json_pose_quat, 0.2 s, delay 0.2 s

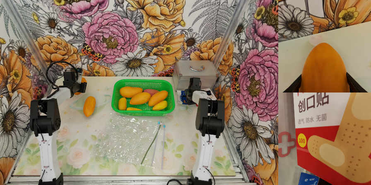R 558 -409 23, 57 -21 -79, -82 -17 -55, 0. L 634 332 72, 78 3 -62, -13 -97 -21, 66. Camera -136 -47 878, 65 -2 -76, -1 -100 1
{"right": {"position": [0.558, -0.409, 0.023], "rotation": [0.120, -0.703, 0.634, -0.299], "gripper": 0.000}, "left": {"position": [0.634, 0.332, 0.072], "rotation": [0.068, -0.894, 0.105, -0.429], "gripper": 0.066}}

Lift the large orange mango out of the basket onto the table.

{"right": {"position": [0.559, -0.410, 0.024], "rotation": [0.118, -0.703, 0.634, -0.300]}, "left": {"position": [0.643, 0.351, 0.049], "rotation": [0.085, -0.888, 0.056, -0.448], "gripper": 0.025}}
